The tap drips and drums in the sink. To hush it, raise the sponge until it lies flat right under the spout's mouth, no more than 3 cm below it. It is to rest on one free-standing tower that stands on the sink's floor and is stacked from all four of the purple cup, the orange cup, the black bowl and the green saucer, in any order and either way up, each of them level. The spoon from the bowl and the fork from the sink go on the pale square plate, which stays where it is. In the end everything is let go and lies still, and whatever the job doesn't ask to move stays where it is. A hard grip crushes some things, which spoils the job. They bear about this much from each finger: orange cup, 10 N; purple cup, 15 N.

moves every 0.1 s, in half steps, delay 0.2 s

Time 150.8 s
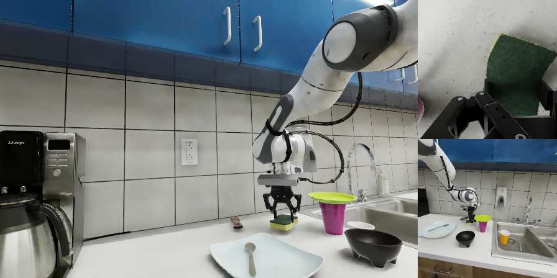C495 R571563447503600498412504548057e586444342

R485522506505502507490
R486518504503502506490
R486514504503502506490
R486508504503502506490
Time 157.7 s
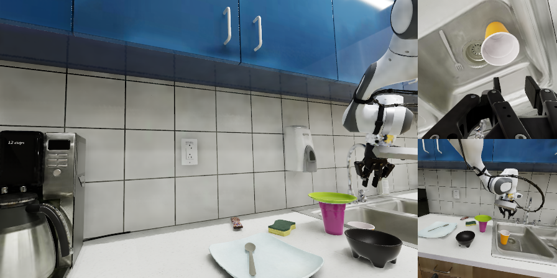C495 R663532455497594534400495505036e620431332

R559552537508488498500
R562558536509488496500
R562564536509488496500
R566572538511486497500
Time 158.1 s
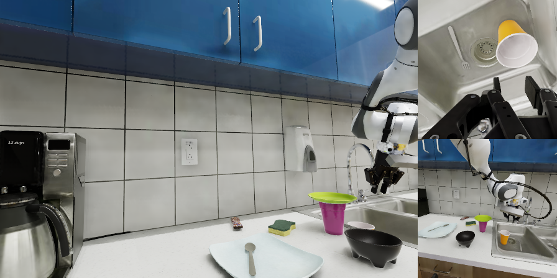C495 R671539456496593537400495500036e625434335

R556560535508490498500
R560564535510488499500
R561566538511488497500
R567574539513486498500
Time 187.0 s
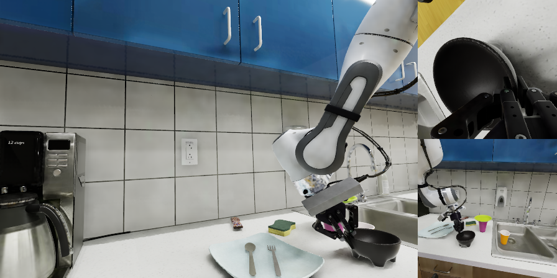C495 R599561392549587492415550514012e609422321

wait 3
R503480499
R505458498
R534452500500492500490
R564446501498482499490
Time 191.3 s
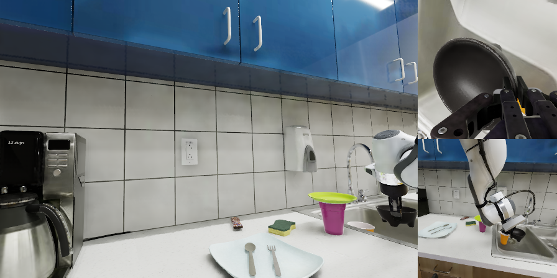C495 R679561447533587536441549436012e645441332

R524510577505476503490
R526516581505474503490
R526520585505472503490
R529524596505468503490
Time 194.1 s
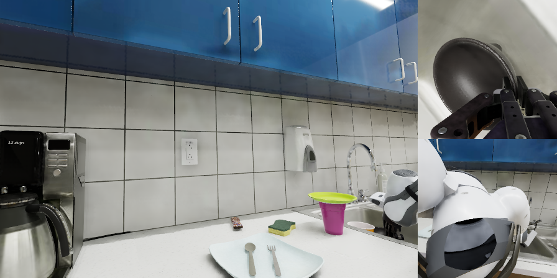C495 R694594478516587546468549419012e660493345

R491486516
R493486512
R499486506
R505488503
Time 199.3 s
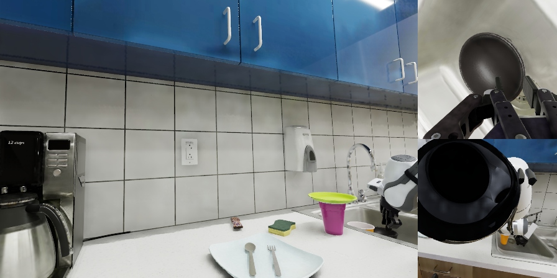C495 R691574476518585550468553422026e659473342

R424398401503514495500
R414384398506516494500
R430408411503512495500
R430400407503514495500e403366444
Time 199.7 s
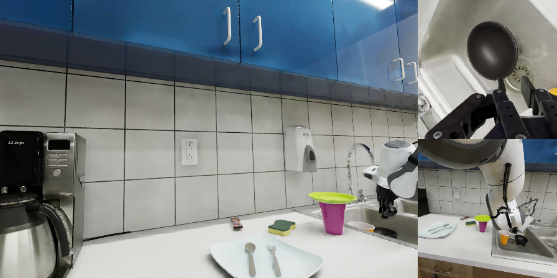C495 R682561469524582552465557425026e652454338

R428394403505516496500
R417384397507518495500
R432410412504512497500
R426412407505514496500
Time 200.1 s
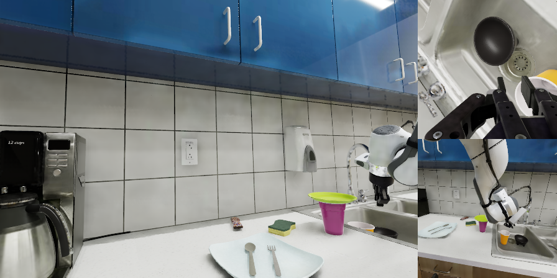C495 R673546461531579553462561431026e639439333

R421416399503516495500
R414430400504518493500
R408440401504516493500
R411450405504516493500
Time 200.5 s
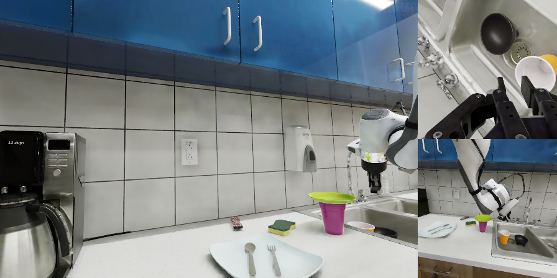C495 R662532454536576554458565437026e628427324

R436468417501512494500
R437482420501512494500
R432490424501512494500
R420496422501512494500
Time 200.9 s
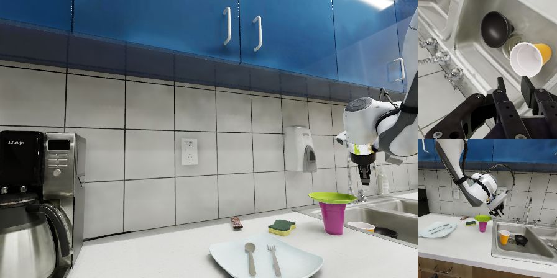C495 R651525447542573554456568442026e620421315

R430498432501508494500
R427498433501508494500
R427500430502510492500
R419504428502512492500
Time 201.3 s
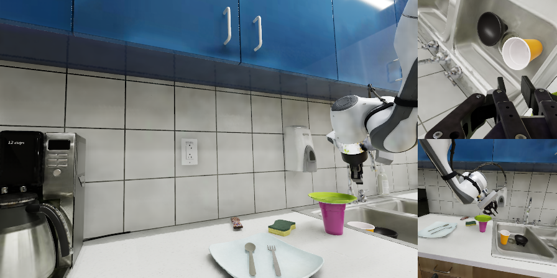C495 R641524441546571553454570446026e615418311

R433504436501508494500
R429506438502508492500
R431508439502510492500
R420510438502510492500
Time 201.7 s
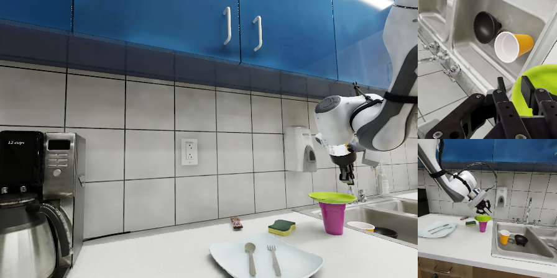C495 R630523436550569552453573450026e611416307

R434510445501508494500
R431512446501510494500
R431514446501512494500
R421518445501512494500
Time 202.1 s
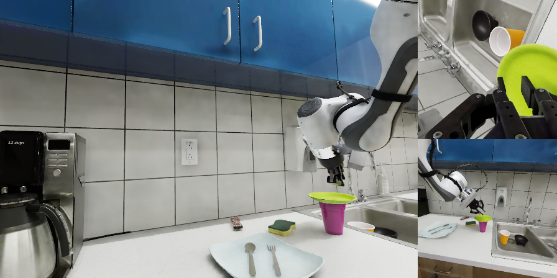C495 R618523432555565552453576455026e608416305

R436518451498510495500
R435524457498510495500
R441528463497510496500
R440532467497510496500
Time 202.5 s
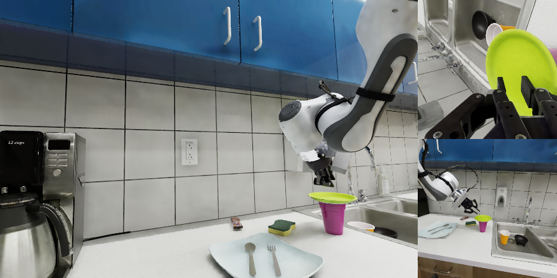C495 R607523428559562552452579461026e604416304

R444530474497508496500
R454526479495508497500
R463524484495506497500
R469524485495506497500
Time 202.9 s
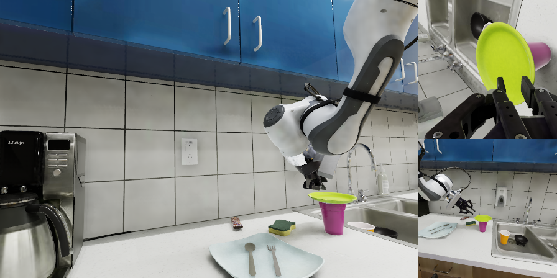C495 R597525425563559551452581465026e602416306

R474522486494506499500
R476522485494506499500
R479522484494504499500
R479520484494504499500
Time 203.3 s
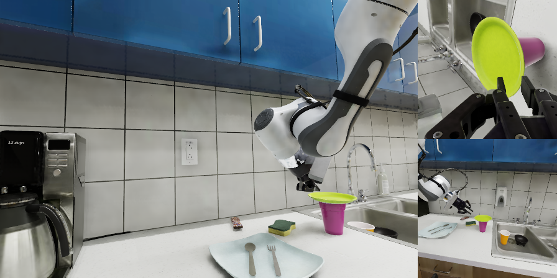C495 R593526424564558550452581467026e601417309

R480520482494504499500
R485520482494504499500
R488518484494502499500
R494518485492502498500
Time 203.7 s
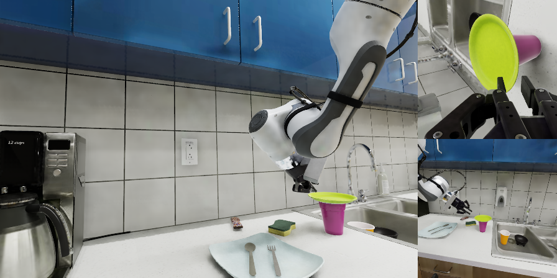C495 R591526424565558550452582468026e600418310

R497516485492502498500
R499516486492502498500
R498516483492502498500
R499514486494500499500
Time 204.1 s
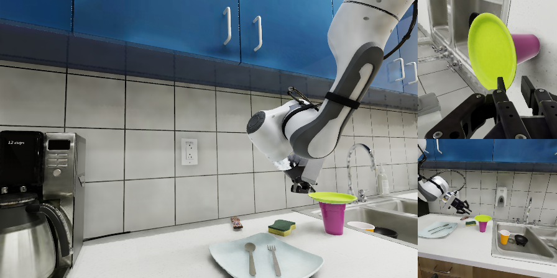C495 R590527424565558549452582468026e600418311

R500508491
R505504496
R506500497
R505498498
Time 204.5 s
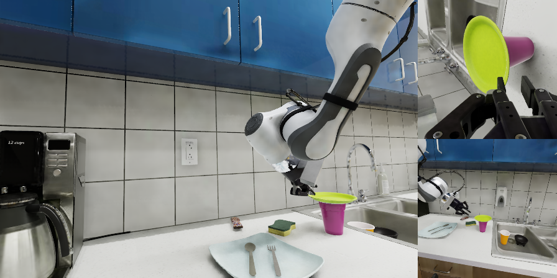C495 R589529423566558548452581467026e600419312

R504498497
hold
hold
hold
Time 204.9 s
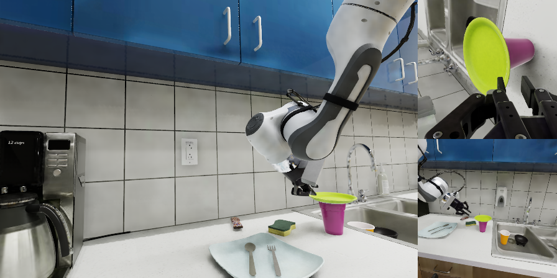C495 R590529423566559547452581466026e600419312

R512512507
R528526515
R538536523
R538540530
R533540532
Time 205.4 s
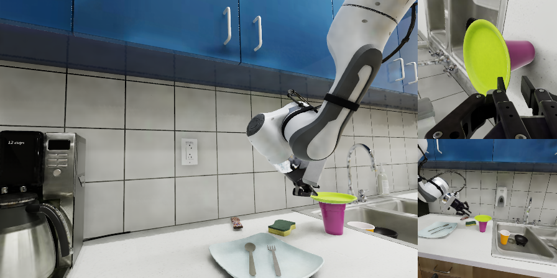C495 R592530423567559546452581466026e601419313

R524536531
R516530529
R510524531505498503500
R509520530507498504500
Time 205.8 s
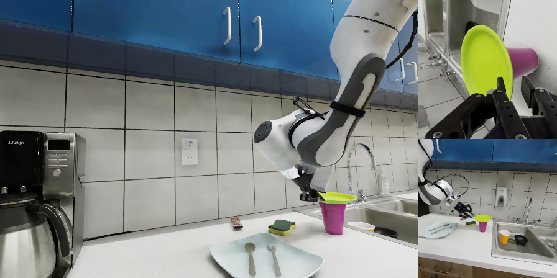C495 R597534425567559545453581464026e602420316

R508518532507498504500
R508518532507498504500
R506520531507500504500
R502516529507500504500
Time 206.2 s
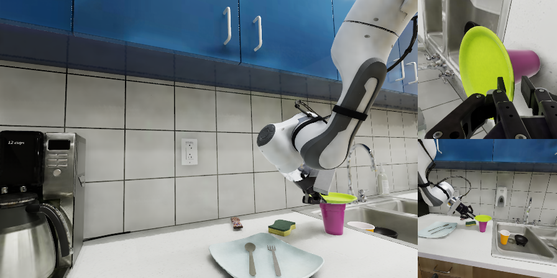C495 R600536426567559545454581463026e603421318

R499514527507498504500
R496510523507498504500
R497508521507498504500
R496508520507498504474
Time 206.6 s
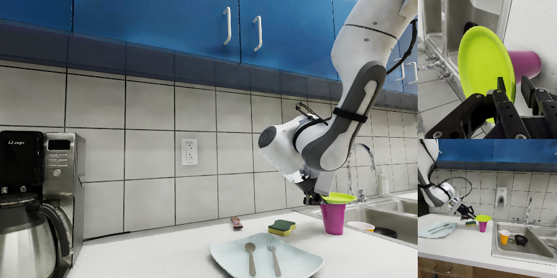C495 R601537427567559545454581463026e603422319

R496508520507498504474
R498508517507500504476
R498506512505500503485
R496504507502500501494
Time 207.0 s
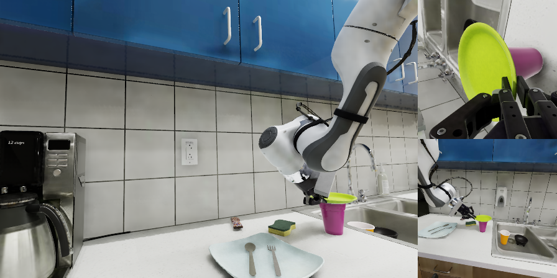C495 R601538429566559546453581465006e603422319

R495504502499500502495
R494504499499500502495
R495506497
R496506495
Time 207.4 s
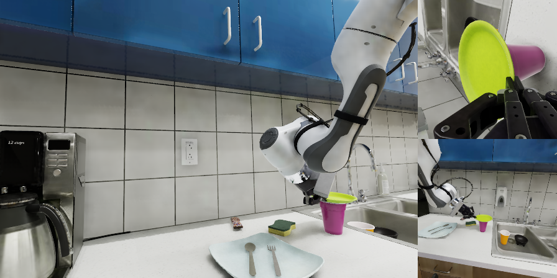C495 R601538430566558547453581466005e603422320

R497506496
R497506496
R499506497
R499506497
R499506497
R499506497
R499506497
R499504497
R499504497
R499504497
R501484498
R503462499
R530460512500496500495
R559460526499490497495
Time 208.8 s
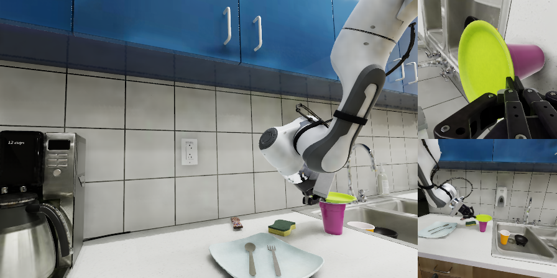C495 R600538430566559547452581466005e604422320

R582462534498488495495
R599464541498484492495
R602464543499484490495
R601464544500482488495
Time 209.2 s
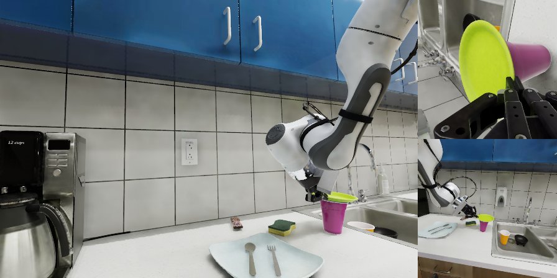C495 R606537434563561548450579465005e605422320

R577462533500484488495
R577462538501484487495
R580462542501484487495
R589464549502482488495
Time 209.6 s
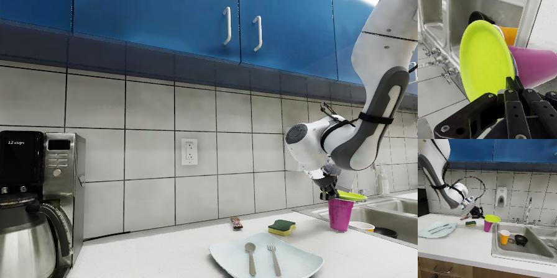C495 R619537439560561551451579462005e610422320

R574468543500486488495
R580470546500486488495
R579470551500484488495
R587470557501482487495
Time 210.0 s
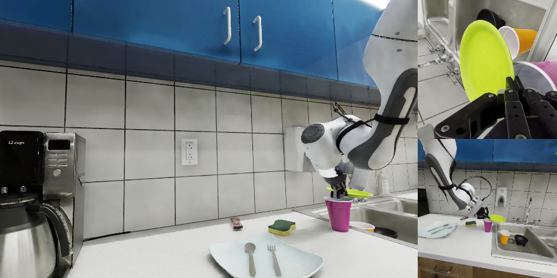C495 R630536444558561555454579460005e614423321

R575470546501484487495
R579474548500484488495
R579478551500484488495
R587478557502482488495
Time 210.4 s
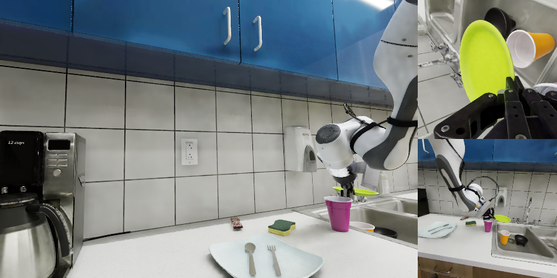C495 R639536449555560558457580458005e617424324

R573478549502486488495
R575488550501484489495
R574498552501484489495
R583504557502482488495
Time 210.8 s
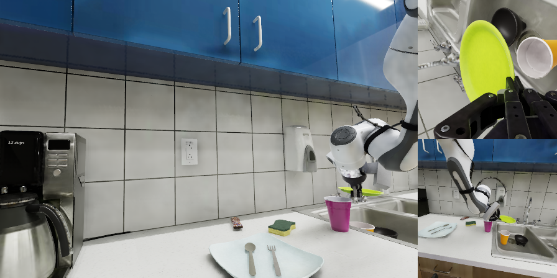C495 R650537454552560560460580456005e622427327

R569498549503486490495
R569508549503486490495
R565516552505486491495e529542539
R568524555505484491495e533550543
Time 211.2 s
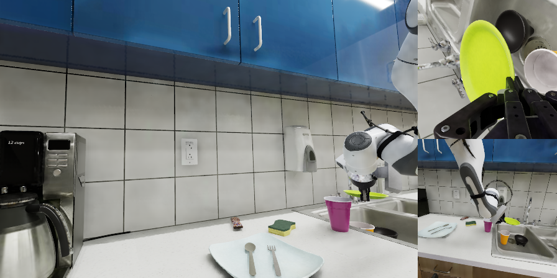C495 R661543459549560563464580452005e628433333

R556512547507488492495
R555518549507488492495
R556522551507488492495
R561530554507486492495
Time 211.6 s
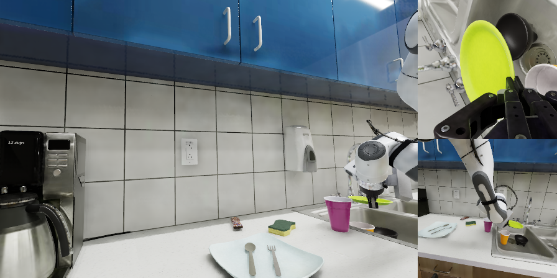C495 R668551462546560565468580449005e632440338

R554518548507488492496
R555522549507488495495
R555524553507486495495
R559528558508486493496
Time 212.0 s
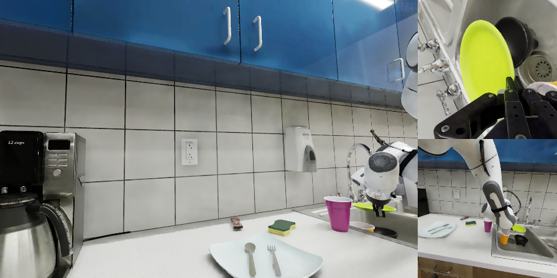C495 R674559465544560567471580448005e637447342

R550512550508490493496
R545520547507492495495
R535518544509492496496
R530516544509494496496
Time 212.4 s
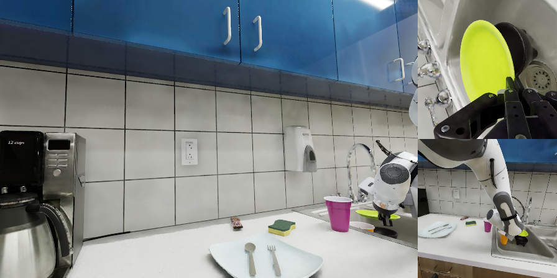C495 R682569468541560569474580446005e643457346

R526502540509496496496
R527496538508496493496
R525488537508496493496
R526484535508496493496
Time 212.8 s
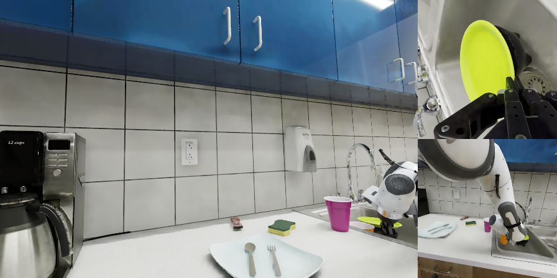C495 R684576470540560569474580446005e646464348

R526478532510496494496e524520493
R524476531509498496496e525518491
R527472531510498494496
R529472530507498492496
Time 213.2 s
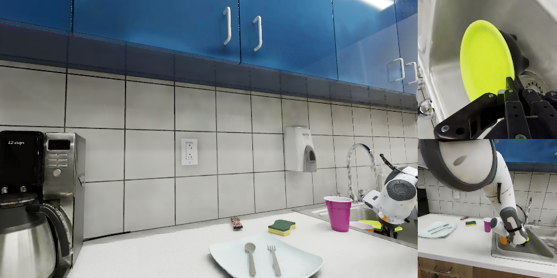C495 R685581471539560570474580446005e648468349

R529472530508496490496
R528472532506496489496
R525468530506494489496
R521464528506494489496
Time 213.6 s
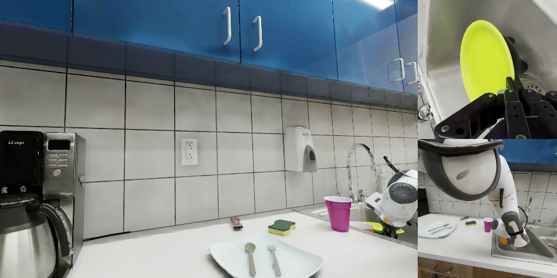C495 R687582472539560570472580447005e649471349

R517464523506494489496
R515462522505496491496
R515462522505496491496
R515462522505496491496
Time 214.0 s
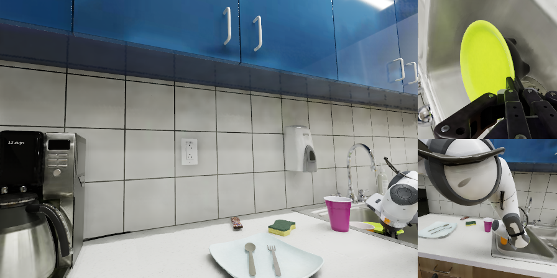C495 R688583473539559571473581447005e650472349

R514466519505496491496
R511474513504498493496
R506486506
R502494501
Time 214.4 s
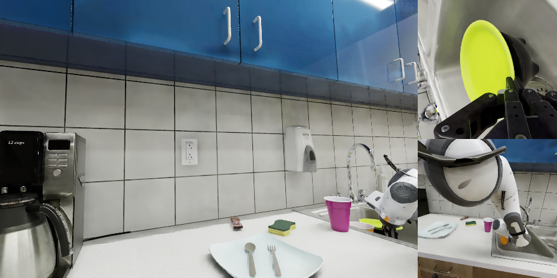C495 R689579475539557572476582448005e651472349

hold
hold
hold
R497502496
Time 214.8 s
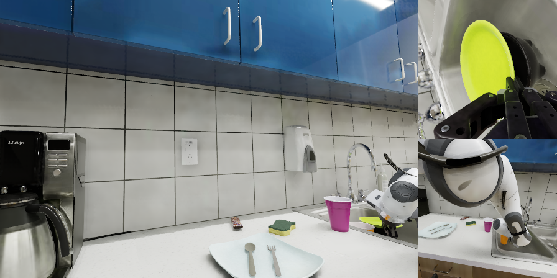C495 R690578476540556573477583449005e651472348

R497502496
R497502496
R497500496
hold
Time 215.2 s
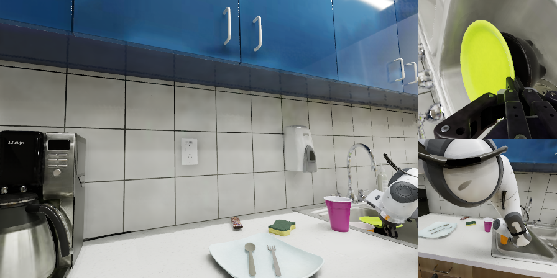C495 R690578476540556573477583449005e651472348

hold
R498496499
R500496500
R501496498
R501496498
R501496498
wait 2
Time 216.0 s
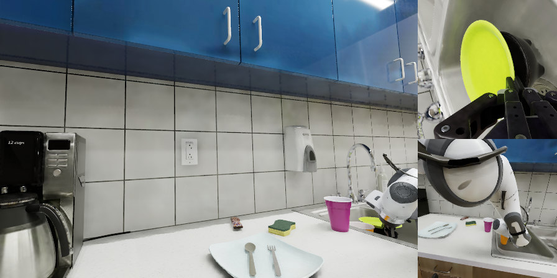C495 R689578476540556573477583449005e651472348

hold
hold
hold
hold
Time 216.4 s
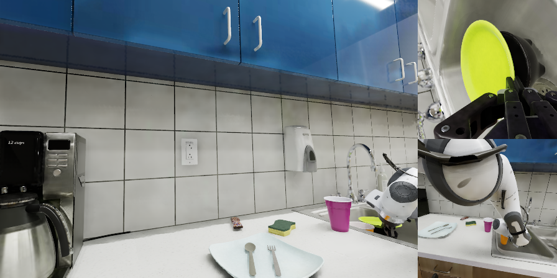C495 R690578475540556573477583449005e651472348

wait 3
R496514498501500498496
R495526497502500496496
R495536497
R496540500
R495532504
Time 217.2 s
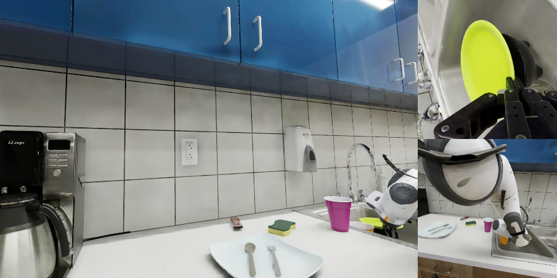C495 R689580474541555572478583449005e651472348

R498522508
R498514508
R499510511
R499508511
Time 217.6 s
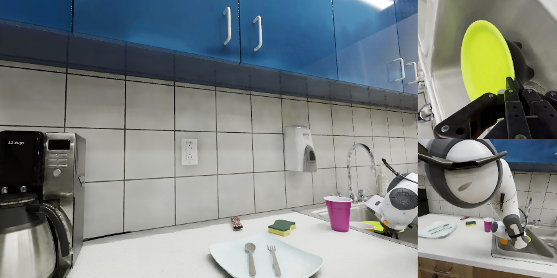C495 R689583474542555572479583449005e651473349

R499508511
R499508511
R499508511
R501506510
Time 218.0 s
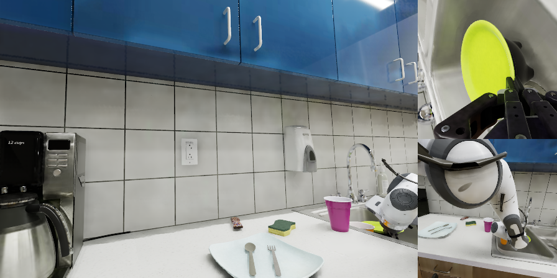C495 R689583474542555573479583449005e651473349

R503502506
R505500503502500501529
R504500500502500501529
R503500499500500500528
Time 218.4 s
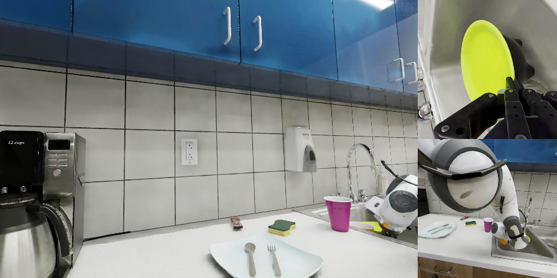C495 R688584475541554573479584450005e651475349

R502500496500500500519
R497502496500500500510
R496502498
R496502498
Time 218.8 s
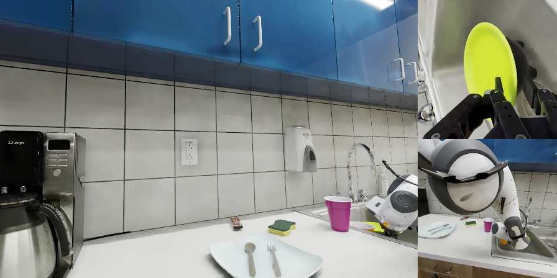C495 R689584475541554574479584450034e651475349

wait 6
R495494488
R490488481
R487478474
R485466469
